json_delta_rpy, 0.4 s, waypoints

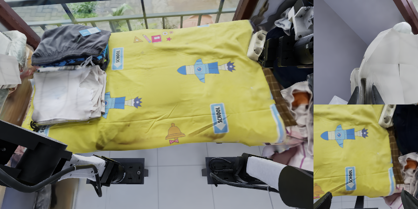R 275 -281 320, 46 -2 -89, -4 -100 0, 92. L 243 697 354, 64 77 -4, 55 -49 -68, 15. Camera -10 8 724, 38 9 -92, 0 -100 -9

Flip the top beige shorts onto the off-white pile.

{"right": {"position": {"x": 0.1, "y": 0.0, "z": 0.1}}, "left": {"position": {"x": 16.5, "y": 6.0, "z": -9.7}, "rotation": {"roll": 1.1, "pitch": 8.9, "yaw": 1.1}, "grip": 0.00}}
